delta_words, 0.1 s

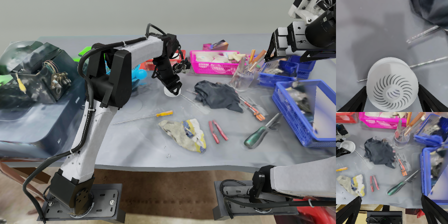R 304 233 365, -1 88 47, 100 1 1, 92. L 14 509 553, 23 96 13, 52 -1 -85, 77. Camera 537, 0 78 63, 100 0 0

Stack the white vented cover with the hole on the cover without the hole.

R right 0 L right 2 down 4 away 6 cw 1 tipright 2 close 41
